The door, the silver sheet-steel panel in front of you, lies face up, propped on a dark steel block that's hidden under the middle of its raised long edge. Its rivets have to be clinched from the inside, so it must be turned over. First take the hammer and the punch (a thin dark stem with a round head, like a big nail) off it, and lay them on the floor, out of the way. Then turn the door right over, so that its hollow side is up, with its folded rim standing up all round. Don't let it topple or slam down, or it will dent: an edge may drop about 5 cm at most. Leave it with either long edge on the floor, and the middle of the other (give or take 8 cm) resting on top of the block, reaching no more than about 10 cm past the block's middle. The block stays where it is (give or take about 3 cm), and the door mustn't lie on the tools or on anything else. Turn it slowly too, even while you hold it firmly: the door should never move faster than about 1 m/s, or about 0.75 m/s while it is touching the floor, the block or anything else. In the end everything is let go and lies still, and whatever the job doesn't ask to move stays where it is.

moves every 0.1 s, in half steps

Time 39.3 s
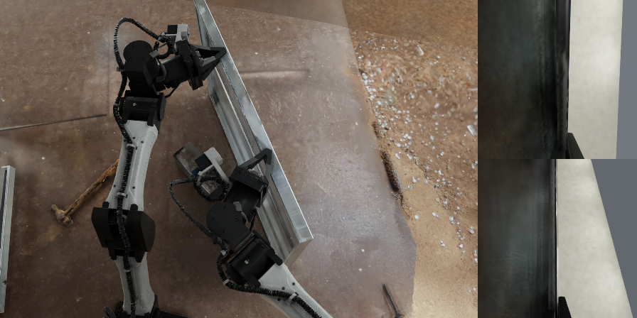C566 R518664326549499587499400499003 L496664387590498543497400500003

R493496504499494494497 L487492507495494497498
R493498506499494494497 L487494507495494497498
R493500506499494494497 L487496507495494497498
R493500506499494494497 L488498509495494497498
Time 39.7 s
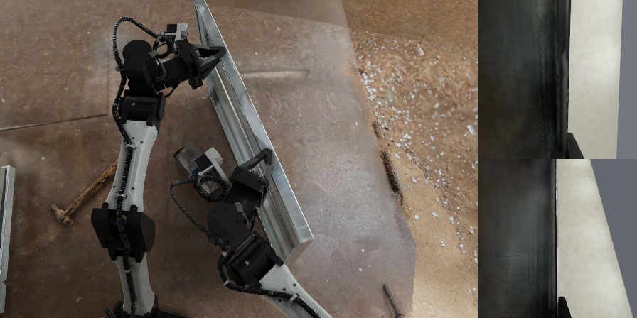C566 R519664325548498588499400499003 L496663387590498543498400500003

R493502506497496495497 L490500509495496497498
R493504506497496497497 L494502508495496497498
R493506506497496497497 L496504507495496497498
R493506506 L496504507495496497498
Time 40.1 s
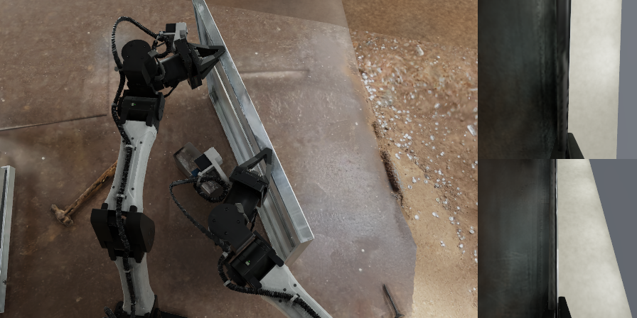C566 R518663325548498588498400499003 L495662387590497544497400500003

R493506506 L496504507495498497498
R495506505 L497504507495498497498
R495506503 L499504506
R497506503 L501504506
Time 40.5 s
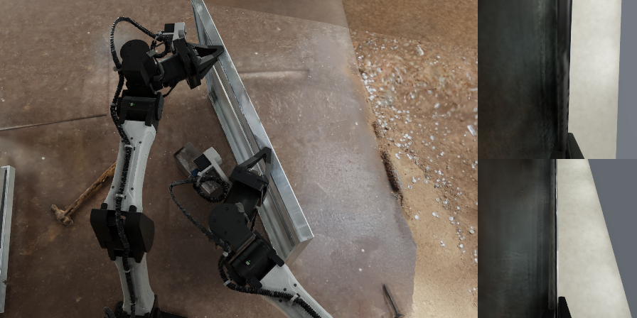C566 R518663326546498589498400499003 L495662387590497544497400500003

R497506503 L499504506
R499506502 L499504506
R498506500 L499504506
R498506500 L499504504
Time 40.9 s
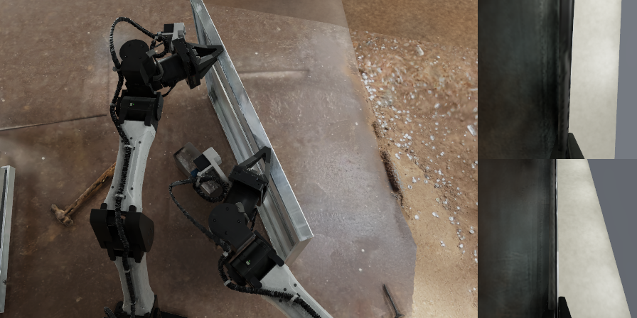C566 R518663326546498589498400499003 L494662387590497544497400501003

R498506500 L499504504
R498508500 L499504504498498500540
R500508500 L499504504498498500540
R500504500 L503506503510500506527
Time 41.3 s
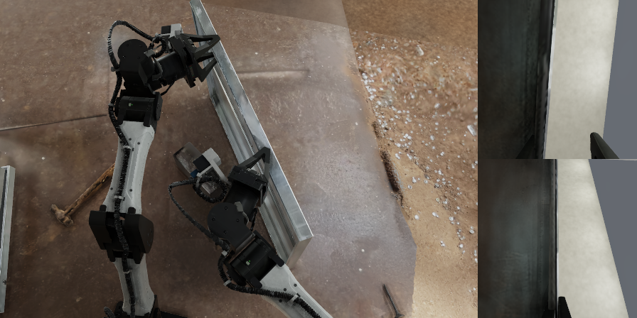C566 R518664326545498589496400500003 L493660388588496548490401510042

L508520498520506514500
L510524500520508516500
L510524498522508515500
L510524498522508515500
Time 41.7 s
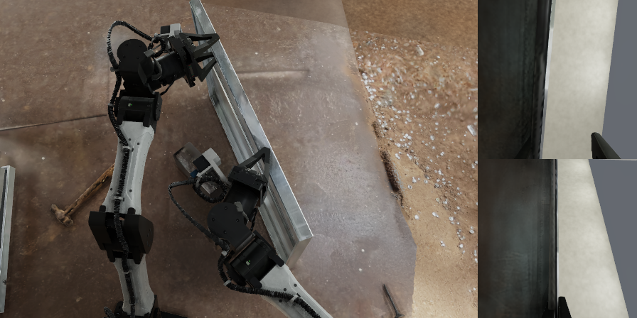C566 R518664326545498589496400500003 L493659388587496549490401510043

R529502512497504507497 L510522500520508516500
R557502524493504514497 L508522500518506514500
R557502524493504514497 L507522503515504511500
R575506530490502519497 L487532499508496517500
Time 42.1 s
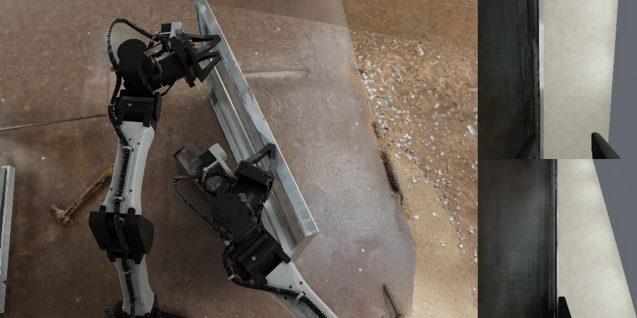C566 R520664328545502589500400502003 L493659387588496547493400505043

R585510529489502521497 L467544498501486520500
R594512531487502524497 L452552495491480525500
R598518532488502526497 L458560489486474526500
R598526530486502528497 L463560490484470526500
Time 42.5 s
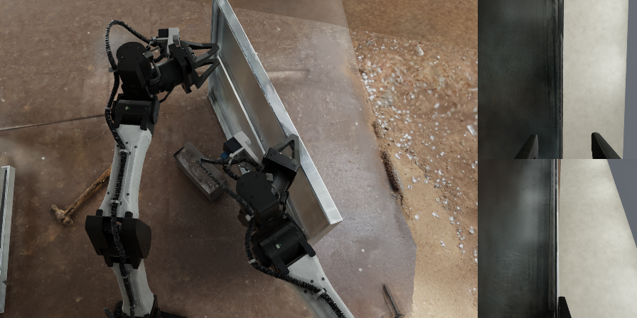C566 R533665334545511589513401506003 L491664385587504550503400503043

R598530530486502528497 L472570494482468527500
R571524520488502519497 L478562501483474523500
R566528519488502519497 L497578507481474523500
R571530520488502519497 L522590507479474524500
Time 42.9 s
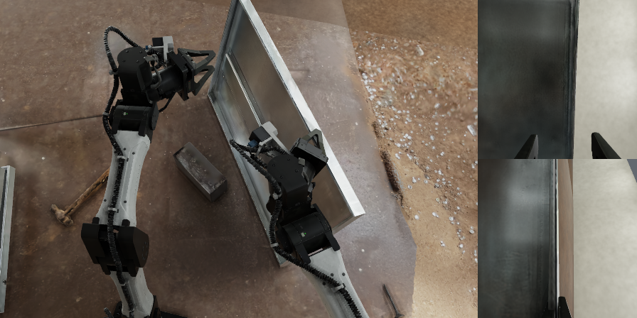C566 R545668338543520588525404510003 L490671385580513558511401508043

R583534528487502522497 L540602503475474524500
R561530523488500517497 L529580501480478521500
R559530523487500515497 L520578497483476525500
R563532524487500515497 L513580495486472528500
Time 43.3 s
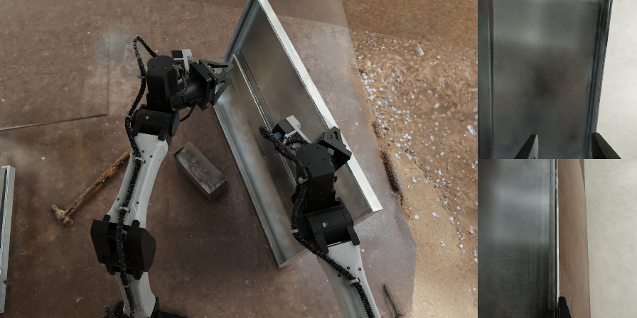C566 R556672341541529586536408513003 L499681385575524561518403516043

R575538531486500520497 L519594491483470531500
R559534525487500515497 L518578490486476526500
R559538525487500515497 L515578484487478530500
R564542526488500517497 L506580482487476532500
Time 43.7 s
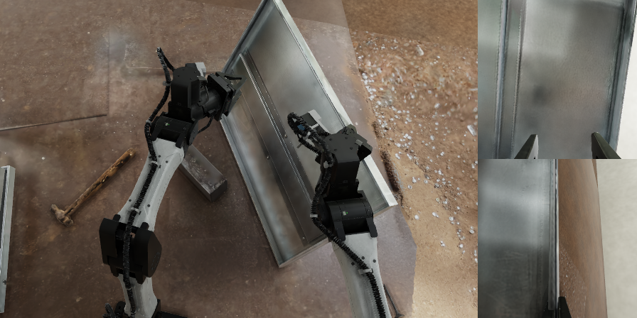C566 R565677345538536585545412517003 L506692384568534565526406522043

R575550531486500520497 L509592477486474536500
R555540524489500515497 L503572479489480531500
R553542522489500515497 L498572474489480533500
R557548524489500515497 L491572471490480537500
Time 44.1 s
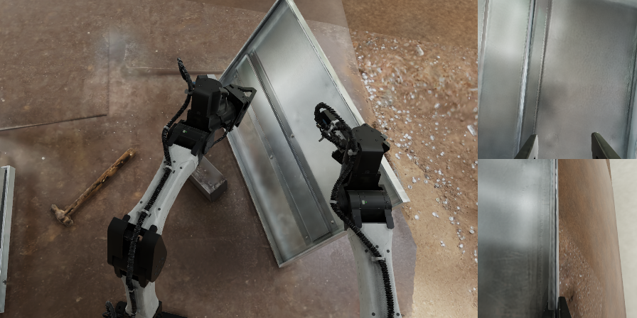C566 R575683348534543583554418520003 L511701381560544567535410527043

R569558529486498520497 L494586465489478542500
R553546522489498515497 L492568467490482535500
R551550523489498515497 L489566463492482535500
R550552521489500515497 L481564463495482538500
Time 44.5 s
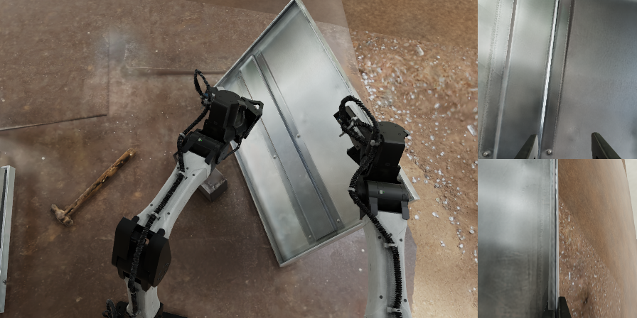C566 R583689351530549582562425523003 L515709377552552568544415531043

R560562527486498520497 L481574455494480543500
R546552520489500515497 L481558463494484536500
R545556518489500515497 L476556460495486538500
R545558518489500515497 L470554460498484542500
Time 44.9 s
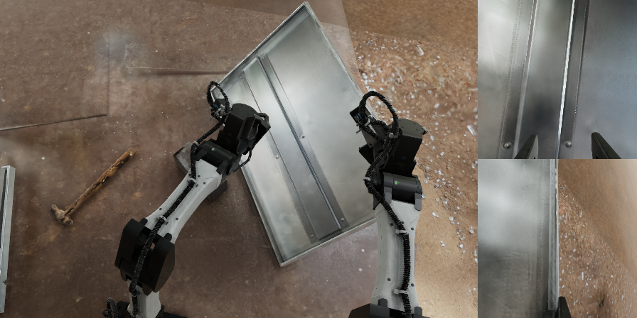C566 R591697355524556579570433526003 L518717372541559570553422534043

R555568522488498519497 L470566452497484546500
R543554517489498515497 L471554457495486538500
R543558515489498515497 L467550456497488540500
R542558513487498515497 L459548456498486544500
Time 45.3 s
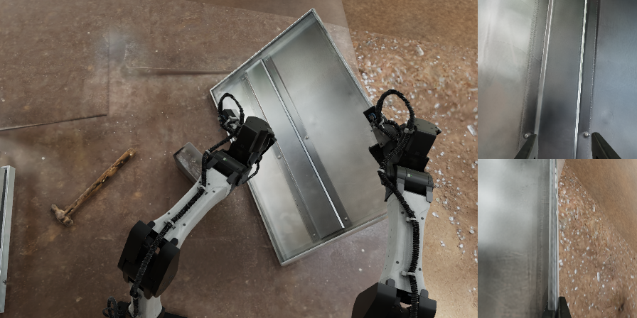C566 R598706357519561577576441528003 L520722367534563570561429535043

R549568517488498519497 L459554448499486549500
R538556512489498515497 L465544455498488542500
R535562508488500517497 L458542454499488541500
R535562508488500517497 L451540456500486545500
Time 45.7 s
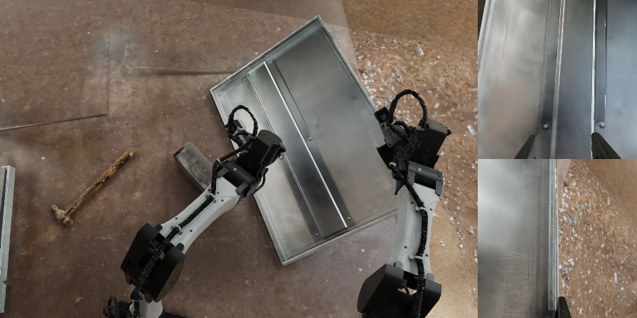C566 R604716360512566574582451531003 L521728361523566572570438535044

R540570511488498519497 L449546448501486549500
R532556505489498515497 L457536457500490543500
R531562503490500517497 L453536458500490545500
R531562501488500517497 L447536459501490547500
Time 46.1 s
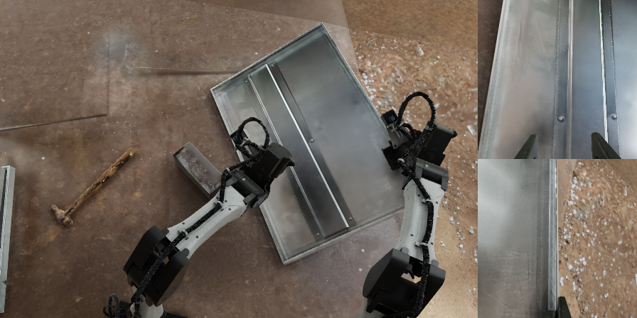C566 R609726362505570572586460532003 L522732356515566573576445535044

R534572506488498519497 L445546451500490553500
R527558502490500517497 L449540457497492546500
R524566496488500519497 L448540461497492548500
R523568494486500520497 L447546465495492550500
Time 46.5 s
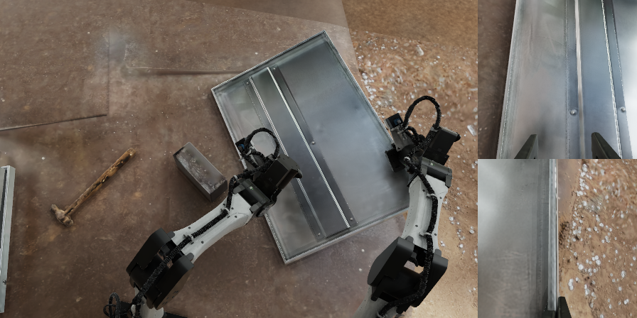C566 R613736364498572569589470534003 L522735351507566574582453534044

R527576500487500522497 L445556460495492557500
R521560495490500517497 L448556463492494551500
R518568490488500519497 L449574469488494554500
R516568490486500520497 L447590478483494558500
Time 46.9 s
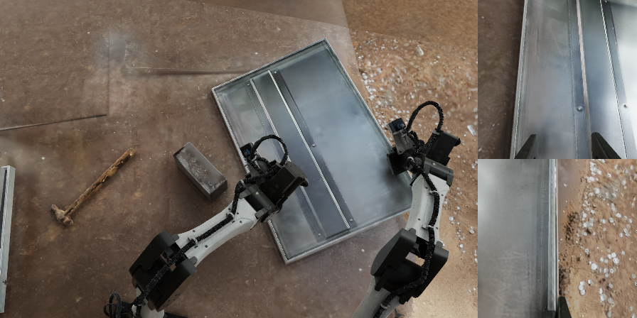C566 R616748365490574566592481535003 L521737348499566575587463534044

R517574494487500522497 L450598479479494560500
R514564490488500519497 L456578480482496554500
R509558486488500517497 L459558483484498547500
R507544488489500515497 L457546485488498544500
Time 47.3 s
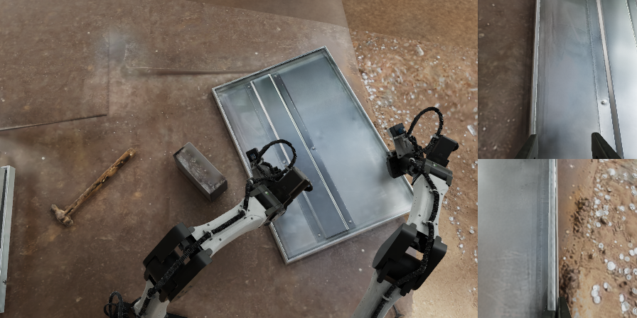C566 R618758366484576563593490535003 L521746346491571570591476535044

R507536488491500512497 L458546487487496542500
R505534486491500512497 L456550486487496542500
R505532485490500511497 L455548484487498542500
R505526485492500510497 L455542484489498540500
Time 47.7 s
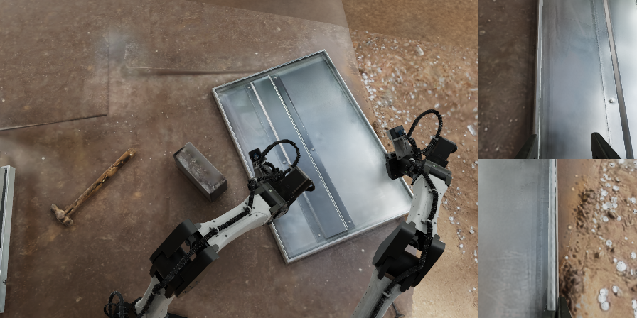C566 R618763366480576562593496536003 L521750347487573568592483536044

R505524485492500510497 L457538485488498538500
R505522485492500508497 L458536487490498537500
R505522486492500508497 L457538485490498537500
R505522485492500508497 L457538483490498537500
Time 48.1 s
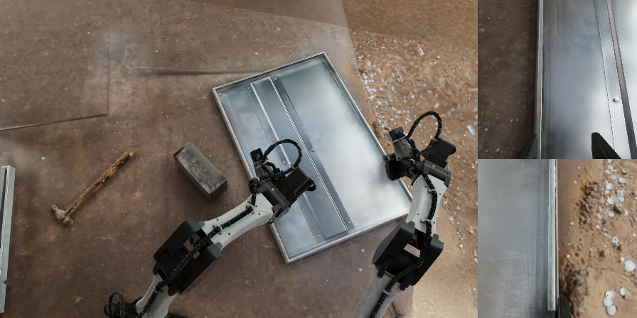C566 R618767367478576561593499536003 L521752347486574566592486535044

R503516485494500508497 L457534485490498535500
R503510485493500506497 L457530485492498535500
R505506485495500505497 L457524485493498532500
R503504485495500505497 L456524486493498532500
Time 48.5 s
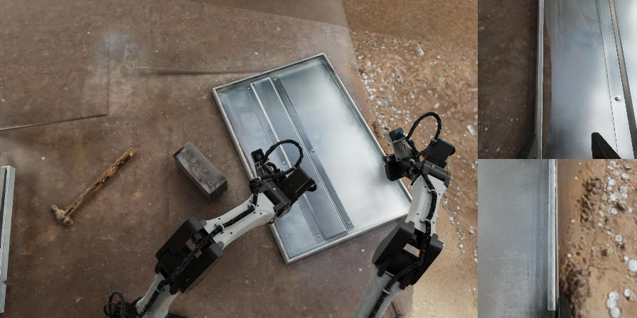C566 R618768366477576561593500535003 L521753347485574565593488535044

R503504485495500505497 L457524485493496532500
R503504485495500505497 L457524485495496532500
R503504485495500503497 L460522487494498528500
R503504485495500503497 L466514487495498522500
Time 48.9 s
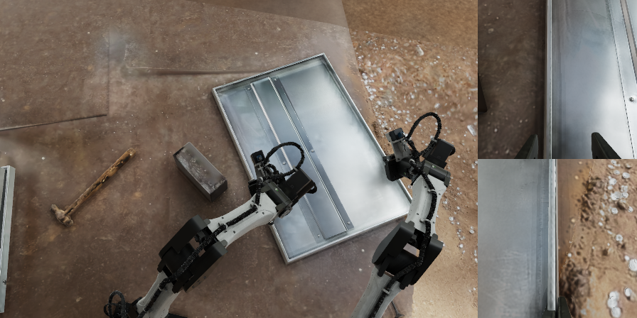C566 R618768366477576560593500535003 L519755346478573565593496536044

R503502487 L473508490495498515500
R504500489 L482508492496498511500
R502500491 L488506495
R500502492 L495506497
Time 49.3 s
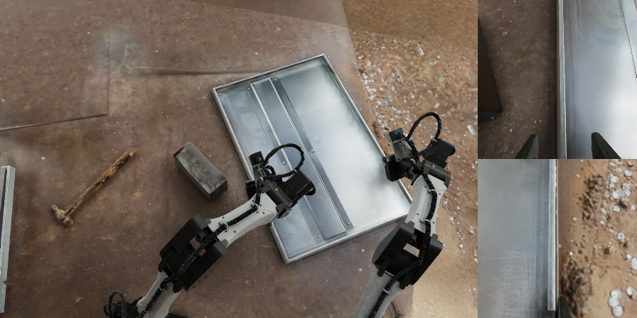C566 R618768366476577560593501536003 L516756345473573563593502537044

R501502494
R501500494
R501500496
hold
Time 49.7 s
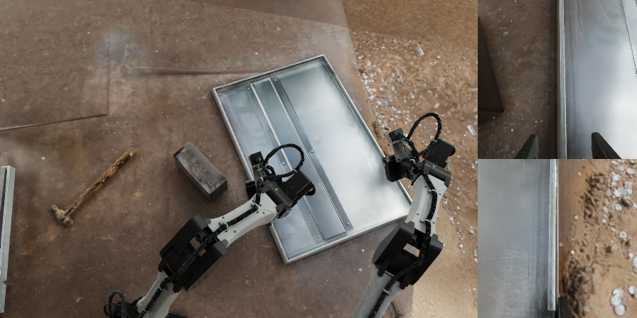C566 R618768365476577559593502536003 L516756345473573563593502537044

hold
hold
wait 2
R502498500500500500540 L492522518501502498500
R502498501500500500540 L485538530
